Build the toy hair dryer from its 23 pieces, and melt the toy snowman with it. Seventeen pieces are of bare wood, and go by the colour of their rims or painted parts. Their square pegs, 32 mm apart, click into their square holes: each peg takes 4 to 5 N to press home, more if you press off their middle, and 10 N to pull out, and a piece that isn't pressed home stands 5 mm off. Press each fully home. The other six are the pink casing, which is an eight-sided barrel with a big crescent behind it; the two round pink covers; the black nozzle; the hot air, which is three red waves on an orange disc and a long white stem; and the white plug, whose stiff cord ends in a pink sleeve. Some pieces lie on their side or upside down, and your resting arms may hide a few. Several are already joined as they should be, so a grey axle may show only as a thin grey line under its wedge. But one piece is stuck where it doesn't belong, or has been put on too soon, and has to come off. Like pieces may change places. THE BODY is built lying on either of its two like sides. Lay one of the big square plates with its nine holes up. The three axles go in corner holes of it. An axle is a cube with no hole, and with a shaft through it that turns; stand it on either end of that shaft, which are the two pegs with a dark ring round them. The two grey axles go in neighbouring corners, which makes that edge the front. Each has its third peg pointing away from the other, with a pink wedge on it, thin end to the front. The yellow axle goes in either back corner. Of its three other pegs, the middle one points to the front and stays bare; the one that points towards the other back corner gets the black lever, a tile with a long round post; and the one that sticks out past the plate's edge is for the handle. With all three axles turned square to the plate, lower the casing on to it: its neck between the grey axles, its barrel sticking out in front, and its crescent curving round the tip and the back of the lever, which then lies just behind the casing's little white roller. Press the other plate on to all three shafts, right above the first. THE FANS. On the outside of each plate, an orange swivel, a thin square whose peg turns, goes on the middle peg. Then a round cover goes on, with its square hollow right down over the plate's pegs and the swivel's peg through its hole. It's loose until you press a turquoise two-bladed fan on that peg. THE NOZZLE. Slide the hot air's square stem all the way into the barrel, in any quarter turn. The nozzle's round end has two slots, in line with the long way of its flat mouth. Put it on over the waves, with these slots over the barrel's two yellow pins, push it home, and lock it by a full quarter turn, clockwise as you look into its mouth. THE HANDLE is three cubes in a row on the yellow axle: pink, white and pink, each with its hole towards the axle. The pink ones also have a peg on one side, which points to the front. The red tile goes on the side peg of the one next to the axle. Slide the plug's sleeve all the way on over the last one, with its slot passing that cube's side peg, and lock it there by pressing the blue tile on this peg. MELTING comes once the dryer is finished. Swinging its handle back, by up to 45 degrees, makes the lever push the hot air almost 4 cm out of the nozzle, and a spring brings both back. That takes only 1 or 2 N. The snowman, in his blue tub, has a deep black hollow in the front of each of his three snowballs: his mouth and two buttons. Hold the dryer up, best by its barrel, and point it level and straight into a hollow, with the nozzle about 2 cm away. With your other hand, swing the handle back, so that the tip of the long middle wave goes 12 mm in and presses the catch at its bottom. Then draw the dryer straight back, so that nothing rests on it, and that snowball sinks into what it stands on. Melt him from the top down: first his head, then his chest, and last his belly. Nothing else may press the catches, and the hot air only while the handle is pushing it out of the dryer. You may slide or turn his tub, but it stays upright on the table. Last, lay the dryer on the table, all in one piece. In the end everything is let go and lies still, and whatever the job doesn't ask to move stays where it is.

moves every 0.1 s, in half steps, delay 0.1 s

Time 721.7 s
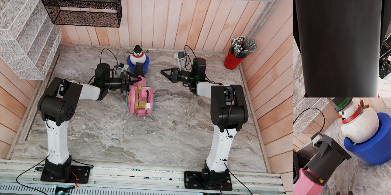C560 R522680394411519542544563564007 L495685381597517515517402499060

R501492506 L497512509494502501490
R501492506 L497512509494502501490
R501492506 L497510509494502501490
R501492504 L497510509494502501490
R498492502 L497510507494502499490
R500492500 L497506505
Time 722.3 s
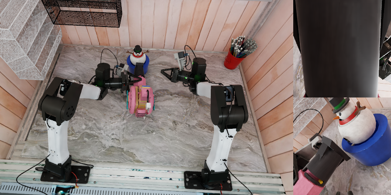C560 R523680395412520544546563563007 L495686382597518515518402499060

R500492498 L497506505
R500492498 L497502505
R497492496 L497500505
R497492496 L497500505
R497492496 L497500505
R497492496 L497500505
R499492496 L497502505
R499492496 L497500505
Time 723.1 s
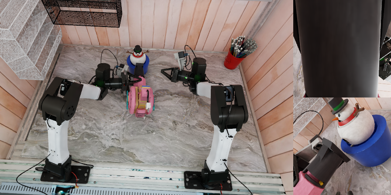C560 R523680395413520545546562563007 L495687382597518515518402500060

R499494496
R499494496
R499494496
R499494496
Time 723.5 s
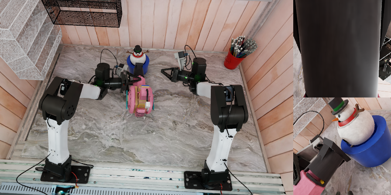C560 R523680395413520545546562563007 L494687382597517515518402500060

R499494496
R501494496
R502494498
hold
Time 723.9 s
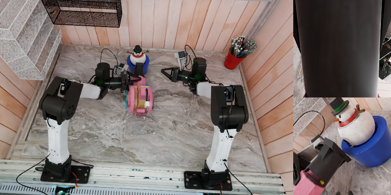C560 R523679395413519545546562563007 L495687382598517514517401501060

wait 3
L499502504498496500490
L495502509496494501490
L495502509496494501490
L495502509498494500490
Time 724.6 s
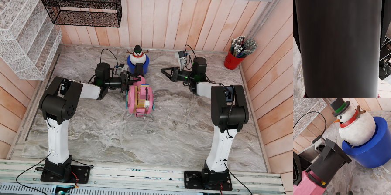C560 R523679395413519545546562563007 L494687382598517514517401503060

L497502507
L498502502
hold
hold
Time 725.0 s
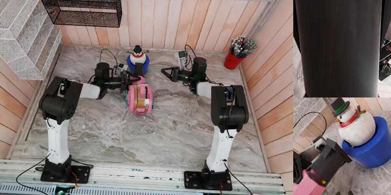C560 R523679395413519545546562563007 L494687383597517514517401504060

hold
hold
hold
hold
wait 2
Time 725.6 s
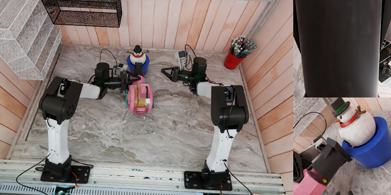C560 R523679395413519545546562563007 L494687383597517516517402504060

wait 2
L502496500
L502496500
R492474477495494497500 L502494502
R486448454491488495500 L503494506
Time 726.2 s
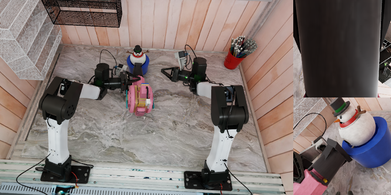C560 R523679395413520545546563562007 L494687383597518517517402504060

R481422434490484492500 L503494506
R477414425490480490500 L501494504
R470426422486476488500 L503494504
R471436424482476487500 L502496502
